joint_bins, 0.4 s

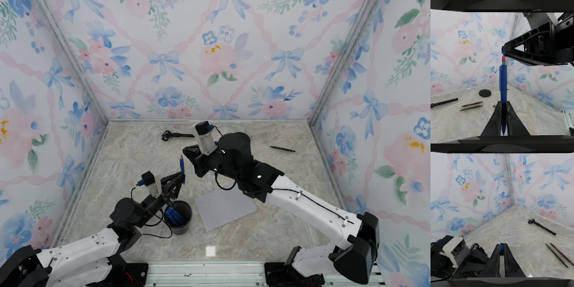R joints 51 79 75 -10 -6 11, 273 57 359, 53 81 -25, 79 -58 -22, 8. L joints -41 56 12 58 4 -12, 240 83 268, 69 -69 23, -72 -66 20, 9. Camera -126 -18 888, 63 -1 -78, -1 -100 1

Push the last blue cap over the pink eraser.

133 130 123 135 132 129 0 128 128 128 128 128 128 0
